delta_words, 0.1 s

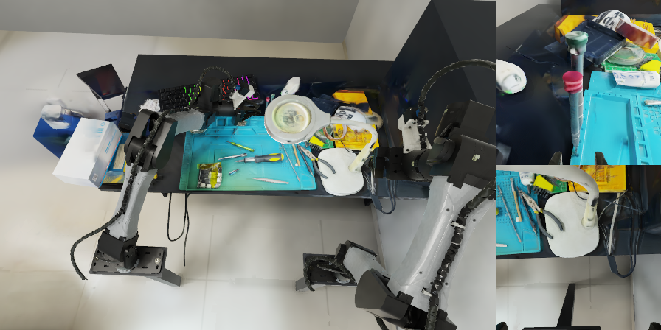R 336 550 293, 3 89 46, 100 0 -6, 93. L 41 784 641, 95 25 18, 19 -1 -98, 23. Camera 849, 1 88 47, 100 -1 0

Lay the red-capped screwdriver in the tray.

L right 1 up 6 away 1 tipaway 1 close 1
